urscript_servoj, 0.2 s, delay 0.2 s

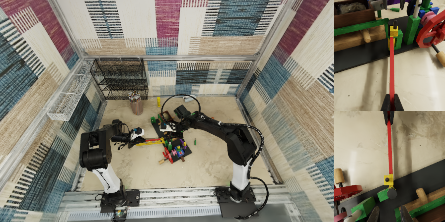R joints 38 111 86 -40 -30 -49, 312 38 116, -3 61 -79, 100 5 1, 26. L joints 7 104 57 -46 59 95, 301 198 81, 7 -85 -51, -100 -8 0, 5. Camera -111 61 889, 62 -2 -78, -3 -100 0
servoj([0.6587, 1.9434, 1.4995, -0.6943, -0.5226, -0.8633]) # right
rq_move(184) # right
servoj([0.1196, 1.8153, 0.9887, -0.8001, 1.0357, 1.6575]) # left
rq_move(240) # left

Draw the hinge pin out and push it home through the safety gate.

servoj([0.6581, 1.9498, 1.5003, -0.6912, -0.5219, -0.8630]) # right
rq_move(180) # right
servoj([0.1193, 1.8182, 0.9883, -0.8030, 1.0350, 1.6495]) # left
rq_move(205) # left
